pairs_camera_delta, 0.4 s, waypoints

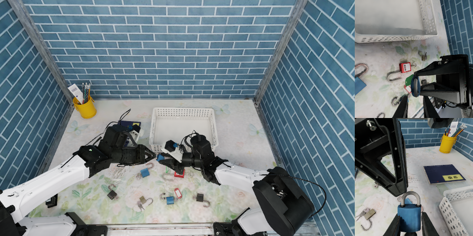R -59 166 788, -92 4 40, 23 -76 61, 30. L -103 151 759, 69 17 70, 72 -27 -64, 22. Camera 868, 1 -64 -77

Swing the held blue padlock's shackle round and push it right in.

R: position x=+2 y=+0 z=+4 rotation rx=-45.5 ry=+18.6 rz=+24.3 grip=-30 | L: position x=-13 y=+7 z=-18 rotation rx=+1.4 ry=+0.3 rz=+3.3 grip=-1
